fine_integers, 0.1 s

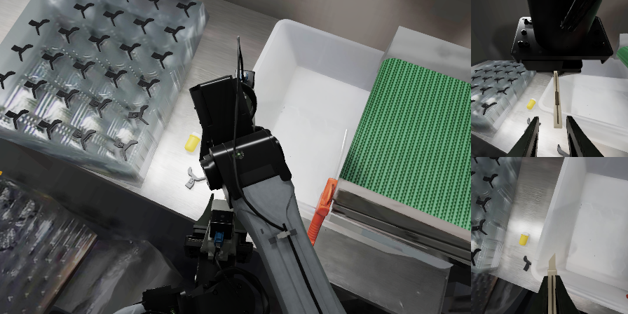R 413 111 191, 50 21 -84, 27 -96 -7, 10. L 306 87 182, 95 30 -12, 29 -95 -6, 34. Camera 151 0 781, 36 15 -92, 38 -93 0
41264,11099,19062,-28585,-3669,-8150,1008,30573,8737,18151,-21716,-2651,-19067,3398

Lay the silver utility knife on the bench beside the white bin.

41321,11190,18862,-28619,-3680,-8099,384,31622,8506,17228,-22054,-2202,-18761,3402
